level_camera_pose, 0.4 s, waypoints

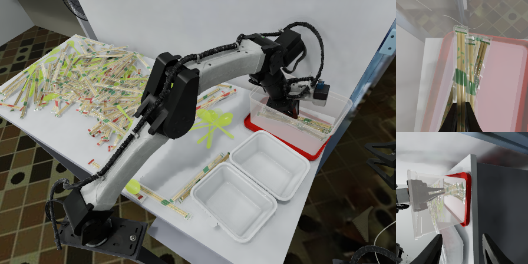R 353 511 284, -50 44 75, 37 89 -27, 49. L 219 534 440, 53 83 -16, -45 12 -89, 9. Camera 583, -8 80 59, 99 10 0
R588628321450544575537589473049 L555634360553583484455512411009

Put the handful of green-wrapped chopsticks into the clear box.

R588628321450544574537589472050 L554635361554583484457510410020
